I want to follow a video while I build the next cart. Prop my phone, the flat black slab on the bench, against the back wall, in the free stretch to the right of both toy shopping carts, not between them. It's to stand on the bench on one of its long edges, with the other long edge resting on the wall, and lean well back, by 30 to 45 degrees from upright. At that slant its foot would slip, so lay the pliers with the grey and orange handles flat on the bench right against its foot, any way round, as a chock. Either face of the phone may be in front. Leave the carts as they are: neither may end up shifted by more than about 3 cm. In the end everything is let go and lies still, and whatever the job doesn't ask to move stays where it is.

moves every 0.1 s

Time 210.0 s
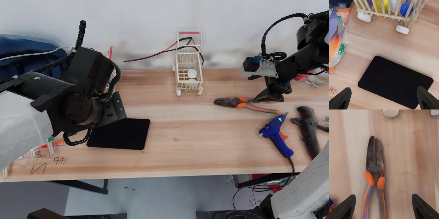C562 R570623332459591503503498600080 L458616303486592538593499536094

R490498491495495504500 L498500498
R491497491495497504500 L499500498
R491496491494497504500
R491496491494498504500
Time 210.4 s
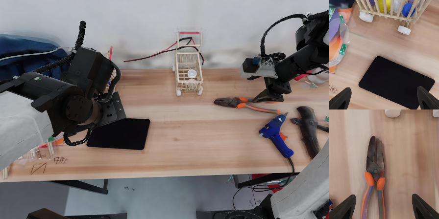C562 R570624332459591503501498600080 L457616303485591538593500537094

R491496491494498504500
R491497491494498504500
R491497491494498504500
R491497491494498504500
R491497491494498504500
R491497491494498504500
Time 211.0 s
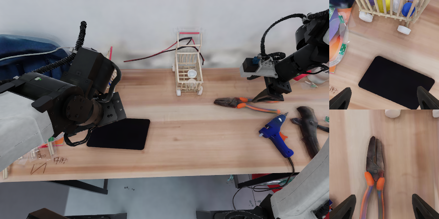C562 R570624332459591502500498600080 L458616303485591538593500536094

R492497491494498504500
R493497491495499504500
R495498493496500503500
R495498494497500503500
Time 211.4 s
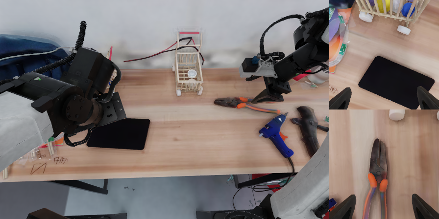C562 R569623331458591498499501600080 L458616303485591538593500536094

R496498495498500503500
R496498496498500502500
R496498496
R496498496498500502500
R496498496498500502500
R496498496498500502500
R496498496498500502500
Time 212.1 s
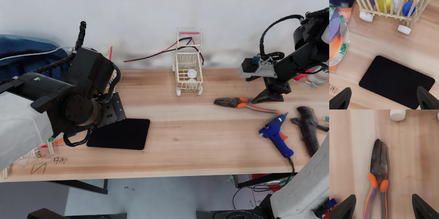C562 R568623331458591498499502600080 L458616303485592537593500536094

R496498496
R497498497
R497498498
R498498499
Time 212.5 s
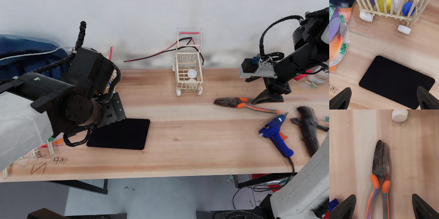C562 R568623330457590497498503600080 L458616303485592537593500536094

R498499500
R498499500
R498499500
R498499500
R498499500
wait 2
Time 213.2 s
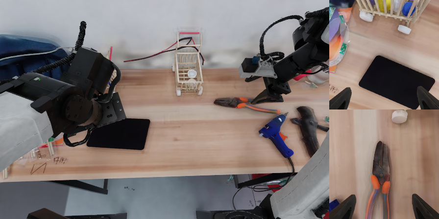C562 R568623330457590497499503600080 L458616303485592537593500536094

hold
hold
hold
R498505498 L497511508504500502500
R496511496500501500500 L494521515507500503500
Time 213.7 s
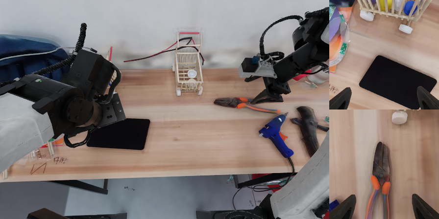C562 R567623330456590497499503600080 L457617303485591537593501537094

R494516495 L493529523511500504500
R493519495 L494527531514500503500
R496513500503502499500 L497517530512501502500
R498513503504503499500 L497514530511501502500
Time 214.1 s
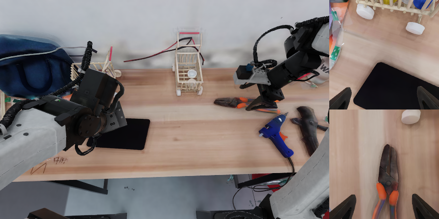C562 R565628327455589493497507600080 L455627305481588543593502537094

R499513504505503499500 L496512529511501502500
R500510504505503498500 L496513523508501502500
R500511505505502498500 L496514519506501502500
R501511506505502498500 L497511518506501501500
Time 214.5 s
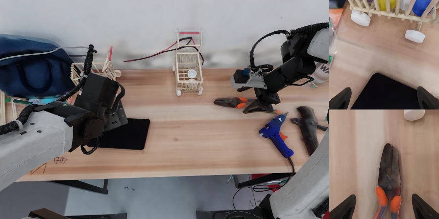C562 R564631326454589493498507600080 L455631309480586547593501537094

R501512505504502498500 L497512517505501501500
R501509504504502498500 L496509514503501501500
R501510504503502499500 L497507513503501501500
R501511503503502499500 L497507512503501501500
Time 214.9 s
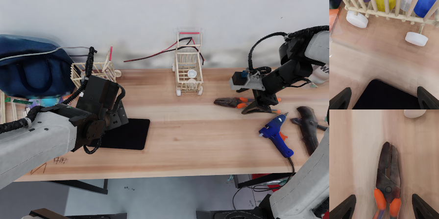C562 R564633327455589495498505600080 L455633311480585550593500537094

R501513503502502499500 L497509510
R501515502502502499500 L496511509
R502515503502502499500 L496510509
R501513502501502499460 L496507509
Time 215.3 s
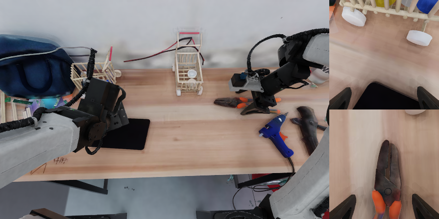C562 R564635327455589495498504600071 L454636311480584550593500537094

R501510502501502499460 L497504509
R501508502501502499460 L497503508
R501507501501502499460 L497503508
R501507501501502499460 L496503507
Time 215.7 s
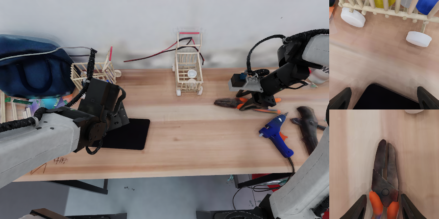C562 R564636327455589496498504600049 L455636311480584550593500537094

R501508501501502499460 L496504507
R501508501 L496504507
R501507500 L496504507
R501508501 L497504507
R501508501 L497504506
R501507501 L497502505
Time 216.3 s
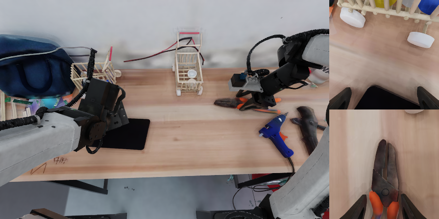C562 R564636327455589496498504600049 L454637312480584550593500537094

R501508501 L498501505
R501507500 L498501505
R501507500 L498501505
R501508501 L498501505
R501508500 L498501505
R501507501 L498501504
R501507501 L499501504
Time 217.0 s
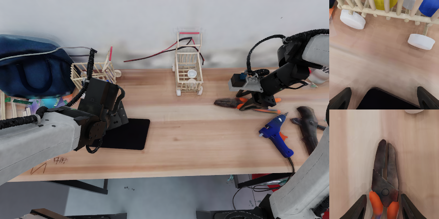C562 R564636327455589496498504600049 L454637312480584551593500536094

R501508501 L499500503
R501508501 L500500502
R501507500 L500500502
R501507501
R501508501
R501508500
R501507500
R501508500
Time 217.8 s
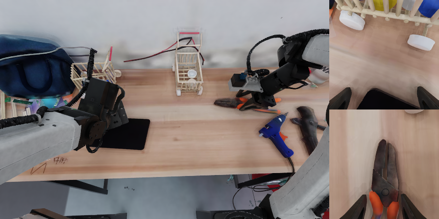C562 R564636327455589496498504600049 L454637313480584551593501536094

R501508500
R501507501
R501508500
R503493500 L504499495
R504479500 L509499489
R503472513506501499490 L515499482500499500500
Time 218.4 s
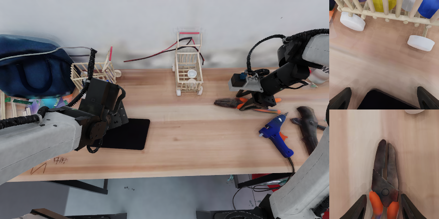C562 R564635327455589495498504600049 L454637313479583552593501536094

R502465526510500499490 L519500475
R502470525510500499490 L514500477499497498500
R498477530512498501490 L510500475498495499500
R495486533512497502490 L510501473498494499500
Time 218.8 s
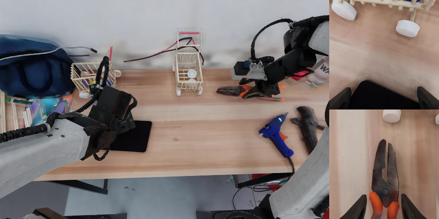C562 R565628336456590503497495600049 L460636309479582553593501536094

R494489535512497502490 L511501472498495499500
R495496535511498502490 L513502468497495499500
R497500534511498501490 L513502465497494499500
R500505533510499500490 L515502461497494499500
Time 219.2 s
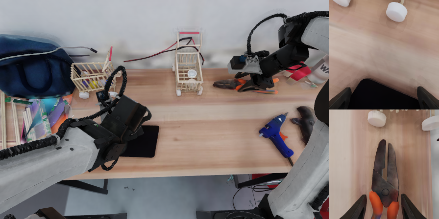C562 R563630343454589505494491599049 L466636303479581554593500537094

R501508532510500500490 L515503459496493499500
R502502526509500500490 L512504458496492499500
R502496521509500500490 L511504459496491500500
R502491518509501499490 L504504467495492500500
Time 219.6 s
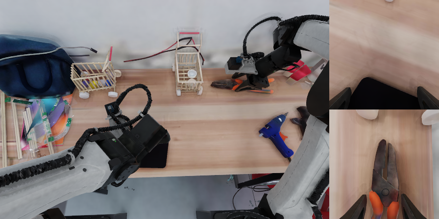C562 R563634346454589505494491599049 L473636295478581555592498539094

R502489517510501499490 L503503469495493500500
R502489517509501500490 L502503471494493501500
R502489516509501500490 L504503472494495501500
R502489515509501500490 L504503474494496502500
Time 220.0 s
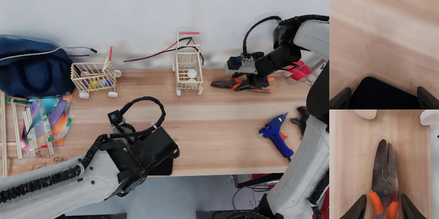C562 R563634346454589506494490599049 L477636290478581554590497543094

R502489515509501500490 L501503477495496502500
R502489515508501499490 L501503478495496502500
R502489514508501499490 L499503480495497502500
R502489514508501499490 L499503481494497502500
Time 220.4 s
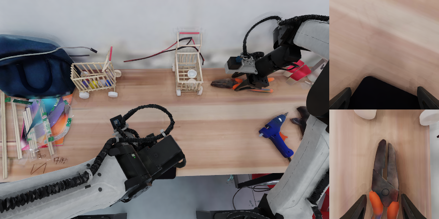C562 R562634346454588506494490599049 L479636287477581554590496544094

R502489514508501499490 L499503481494498503500
R502489514508501499490 L500504480494498503500
R502489514508501499490 L499503481494499503500
R502489513508501500490 L497504483494499502500
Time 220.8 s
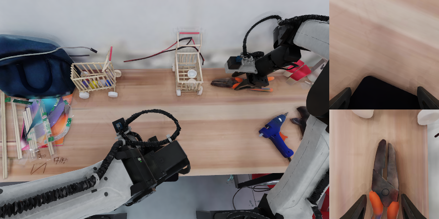C562 R563634347454589508494488599049 L480636285477581554589496544094

R501490510506501500490 L495504485494498502500
R501490507505501500490 L495504486494498502500
R501490505504501500490 L495504486494499502500
R500490505503501500490 L495504486494499503500
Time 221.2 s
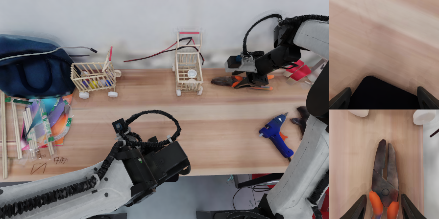C562 R563634349454588510494486599049 L480636285476581554589496545094

R500490504503500500490 L495504486494499503500
R500490504 L495504486494499503500
R500490504503500500490 L495504486494499503500
R500490504503501500490 L495504486494499503500
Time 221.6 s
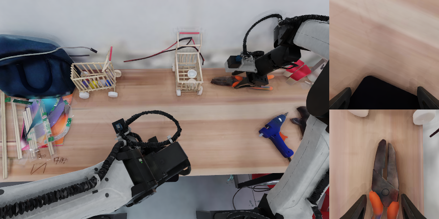C562 R563634349454588510494486599049 L480636285476581554589496545094

R500490504 L495504486494499502500
R500491503 L495504487493499502500
R501491503 L495504487493499502500
R501491503 L495504486493500503500
R500491503 L495504486493500502500
R500494503 L496504486494499502500
R501497503 L498504485494499503500
R501498503 L499504484493499502500
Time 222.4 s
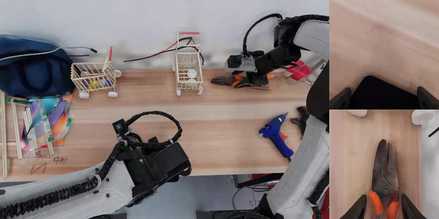C562 R563634349454588511494485599049 L481636285476581554589496545094

R500499502 L500504484493500502500
R500501501 L501504483493500502500
R500501500501501501519 L500504483493500502500
R500501499501501501519 L499504484493499502500
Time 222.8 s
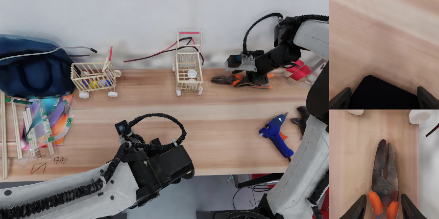C562 R563634351454588512494483598058 L482636284476581554589496545094

R499501498500501501517 L497504486493499502500
R500502497 L496505486493499502500
R501502496 L496504486494499502500
R501502496 L496504486494499502500
R501502496 L496504486494499502500
R502502496 L496504486494499502500
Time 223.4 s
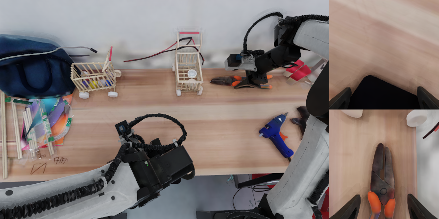C562 R563634351453587513494482598067 L482636284476581554589496545094

R502503495 L496504486494499502500
R502502496 L496504488494499502500
R501502496 L495504489494499502500
R501502496 L495504489494500502500
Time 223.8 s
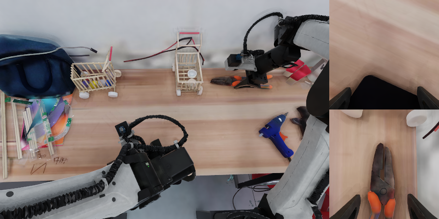C562 R563634351453587513494482598067 L482636283476581554589496545094

R502502496 L495504489494500502500
R502502496 L495504489494500502500
R502502496 L495504489494500502500
R502502496 L495504489494500502500
R501502496 L495504489494500502500
R501502496 L495504491495500503500
R501502496 L495503492495500503500
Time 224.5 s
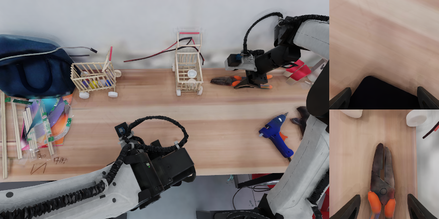C562 R562634351453587513494482598067 L482636282476582552589497546094

R501502496 L495503494496500503500
R501502496 L496502496498501502500
R502502497 L497501499
R502500499 L498500500
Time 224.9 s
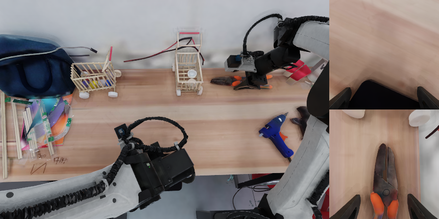C562 R562634350453587512495483598067 L482637280475584549588499547094

R502500500 L498500500
R502500500 L498500500
R502500500 L497500500
R502500500 L498500500
R502500499 L498500501
R502500500 L498500501
R502501500 L497500501
R502502499 L497500501
R502501499 L497500501
R502485496 L493489509
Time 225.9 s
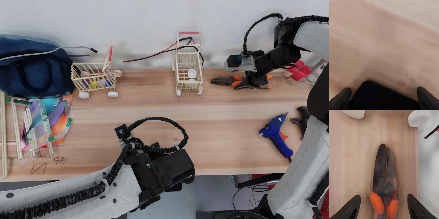C562 R562634350453587513495483598067 L482637280475584549589499546094

R502469492 L488477517
R496460481501501497500 L476466524499506501500
R491458470502502495500 L468457531500511500500
R484471460503503494500 L466457530501516499500
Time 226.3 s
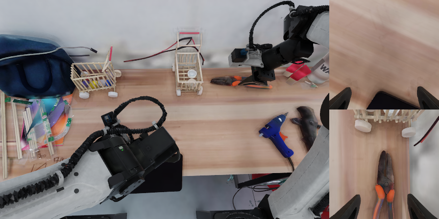C562 R561621345456588518496478597067 L473629285477586546589499545094

R479486458504503493500 L466464525500520501500
R479497464505504492500 L467471521499522503500
R482499471507505491500 L467475519498522503500
R485497475510506490500 L468475520499523503500
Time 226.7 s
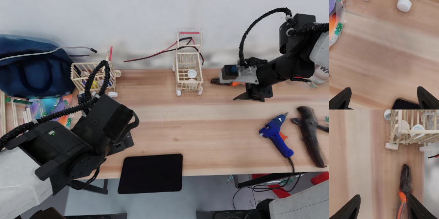C562 R553618328462590522496475597067 L461621290484588545594500533094

R485495476511506490500 L470472522500523501500
R492496488509505493500 L483475520503519500500
R492496489508505493500 L485470523505519499500
R491497485508506492500 L482467525506520499500
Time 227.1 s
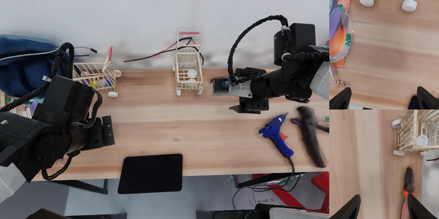C562 R548615320469590531497466594067 L452617292491591540598501519094

R484498474508506491500 L472461530506519499500
R490496484507505493500 L480467526508516500500
R492496487508507493500 L493478520507514501500
R491499485508508493500 L501487513506510501500
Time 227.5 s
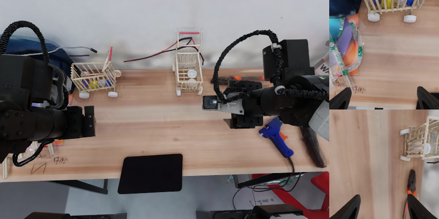C562 R542613310475589538496460591067 L446612295497592540600500508094

R485499474509507492500 L500488513507506501500
R484495473511507492500 L499486515508503501500
R485495476512509492500 L498486516509502502500
R486498476512511492500 L497485516509501502500
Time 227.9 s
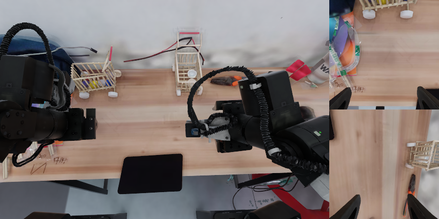C562 R533612298479585547492450586067 L446612294499592539600499505094

R487500476512512493500 L497485517509501501500
R489501475512513494500 L496485517509500501500
R491501475512514494500 L497485517509500501500
R492502475513515494500 L497485517509500502500
